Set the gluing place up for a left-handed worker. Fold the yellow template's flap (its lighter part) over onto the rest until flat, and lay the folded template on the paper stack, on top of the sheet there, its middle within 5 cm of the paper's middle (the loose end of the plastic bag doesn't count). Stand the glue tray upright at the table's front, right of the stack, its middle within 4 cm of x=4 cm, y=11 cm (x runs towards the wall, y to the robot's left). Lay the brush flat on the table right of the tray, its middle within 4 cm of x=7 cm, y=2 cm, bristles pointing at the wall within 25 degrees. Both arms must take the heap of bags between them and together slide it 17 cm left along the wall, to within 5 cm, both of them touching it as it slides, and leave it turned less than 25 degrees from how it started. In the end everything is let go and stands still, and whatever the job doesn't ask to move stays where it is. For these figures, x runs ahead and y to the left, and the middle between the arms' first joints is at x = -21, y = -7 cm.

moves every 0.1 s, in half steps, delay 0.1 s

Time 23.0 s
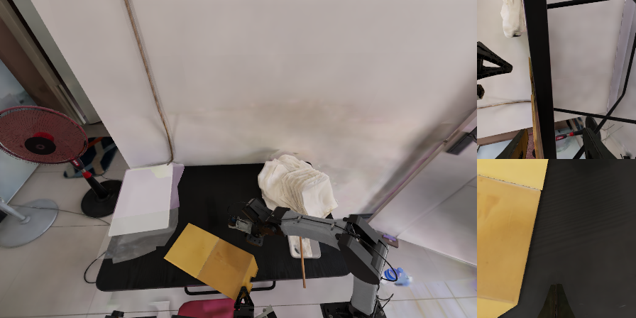C547 R506714338456590508525504597003 L505731290502522597497597478054

R432460551454498545500 L502466505501500494460
R433452553455500548500 L502466505501500492460
R432448555454502550500 L502472505501500492466
R436448557452504549500 L499490502499498497484
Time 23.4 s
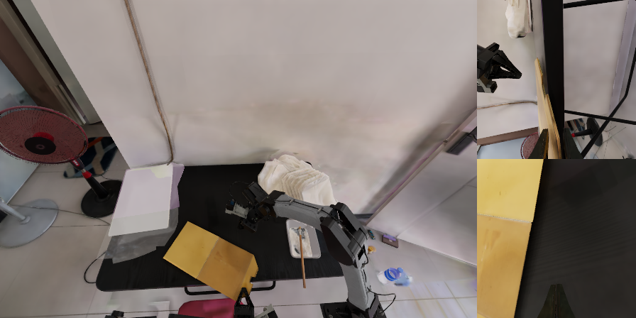C547 R498713345442581491524528593003 L506725291504518598500598482007

R437450558450504548500 L494484499496498500494
R440448557451504546500 L491480496486494496500
R443448556451504546500 L491450496487494494500
R445444556451504546500 L493426497488494493500
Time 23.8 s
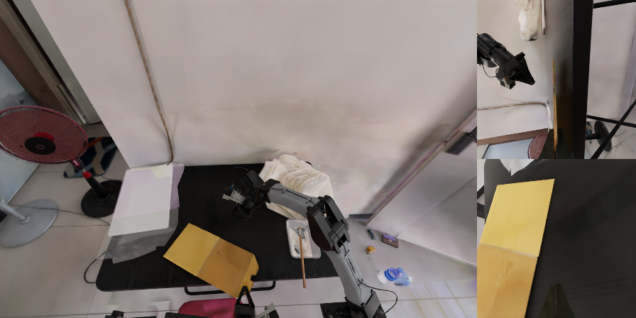C547 R490711355428564475519553582003 L506720291504518598497598482003

R451446553450502548500 L493414497491496492497
R454450550449502545500 L493404495497498492497
R462456542448502545500 L484404493500512496497
R466456537448502545500 L477410488501526494497
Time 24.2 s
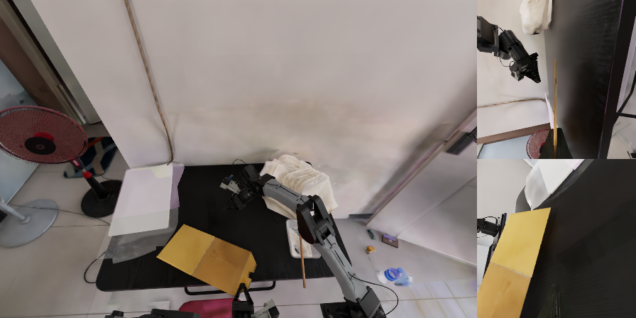C547 R481709364415541466508573568003 L504707291503523597504597477003

R466474527456500531500 L456410481503544508497
R467492520460498515500 L440414478509556530497
R472510509475498507500 L431432472517558551497
R478516499487500505500 L435454474520556559497
